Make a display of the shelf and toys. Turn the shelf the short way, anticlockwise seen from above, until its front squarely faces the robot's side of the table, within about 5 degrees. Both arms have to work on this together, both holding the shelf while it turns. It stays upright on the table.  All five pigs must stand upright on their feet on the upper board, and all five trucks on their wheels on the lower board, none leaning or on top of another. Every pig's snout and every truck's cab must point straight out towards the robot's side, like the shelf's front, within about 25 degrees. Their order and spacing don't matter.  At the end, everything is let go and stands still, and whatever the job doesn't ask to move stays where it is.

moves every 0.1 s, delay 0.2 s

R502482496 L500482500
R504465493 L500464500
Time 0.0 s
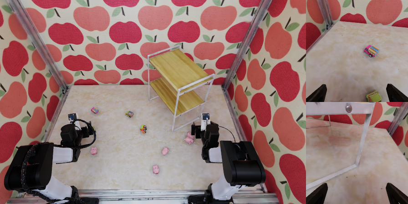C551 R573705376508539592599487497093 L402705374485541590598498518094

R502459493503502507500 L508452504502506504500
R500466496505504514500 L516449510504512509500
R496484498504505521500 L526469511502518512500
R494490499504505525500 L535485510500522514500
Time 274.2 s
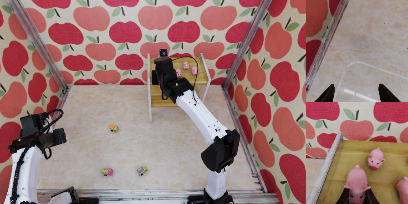C551 R513634404493543590600501508028 L389682340482583552594499534069

R497519507496500498500
R497520507496500498500
R498520507496500498500
R498520507496501498500
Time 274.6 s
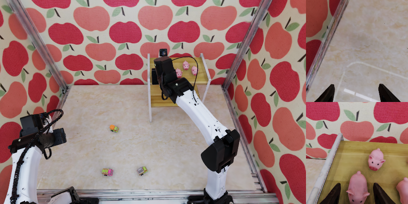C551 R513634404492543590600501508052 L389682340482583552594499534069

R498520507496501498500
R498510492496501498500
R499500477496501498500
R500498463496497498500
R503494452497493498500
R504492449498490499500
R501496464498491499500
R491509467497489498500
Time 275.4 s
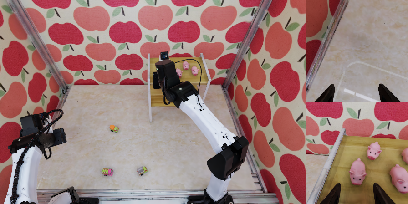C551 R514631394489543589599501511052 L389682340482583552594499534069

R483523467495486497500
R479531462495484496500
R473530472497483498500
R468528482500483500500
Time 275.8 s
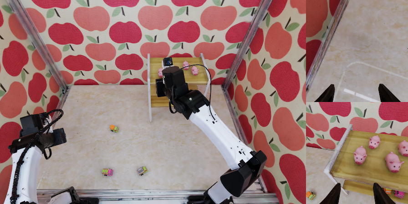C551 R514633380479546586597500524052 L389682340482583552594499534069

R463532491501483501500
R469528496500487500500
R468526498501487501505
R466524501502486502505
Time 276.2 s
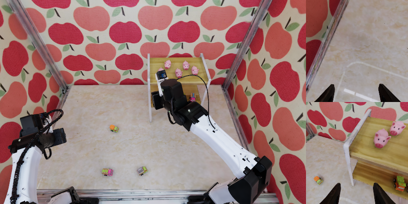C551 R508641375468547582593499537052 L389682340482583552594499534069

R462534501501484501500
R467530501500486500500
R465533502499486500500
R463535502499485500500
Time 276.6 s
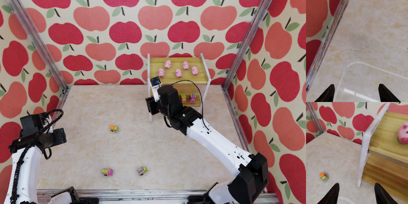C551 R501648374458545579588500547056 L389682340482583552594499534069

R460542501499484499500
R467538500499486499500
R467537500499486499500
R465536500500485500500
